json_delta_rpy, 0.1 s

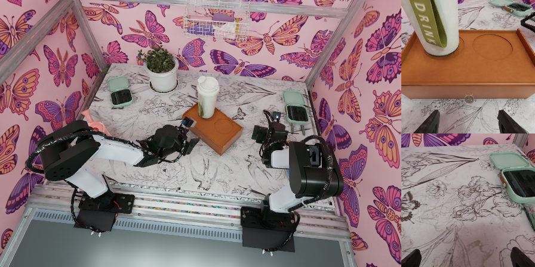R 371 -319 69, 87 -14 -48, -14 -99 5, 91. L 280 11 99, 70 -55 -46, -62 -79 1, 59. Camera -174 -49 851, 53 3 -85, 10 -99 3

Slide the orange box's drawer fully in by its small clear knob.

{"left": {"position": {"x": -0.1, "y": -0.6, "z": -1.7}, "rotation": {"roll": 0.3, "pitch": 0.1, "yaw": -0.2}}}
